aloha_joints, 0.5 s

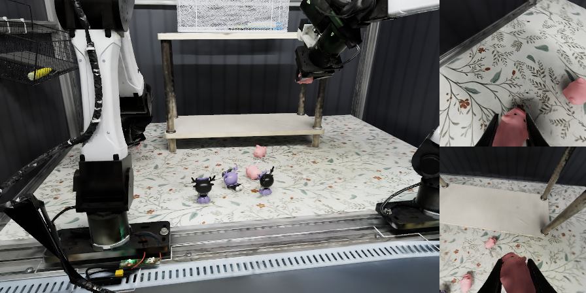R joints 41 69 60 -35 29 22, 307 -143 244, 78 6 -62, 10 -99 3, 30. L joints -5 102 43 8 -34 -36, 392 371 39, 55 52 -65, 69 -72 1, 31. Camera -445 175 364, 92 -12 -37, -13 -99 0
[-0.081, 1.788, 0.756, 0.133, -0.587, -0.631, 0.34, 0.720, 1.203, 1.041, -0.608, 0.505, 0.384, 0.32]

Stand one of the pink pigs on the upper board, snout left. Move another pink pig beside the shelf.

[-0.267, 1.776, 0.832, -0.213, -0.772, -1.015, 0.28, 0.560, 1.268, 1.425, -0.799, 0.109, 0.056, 0.27]
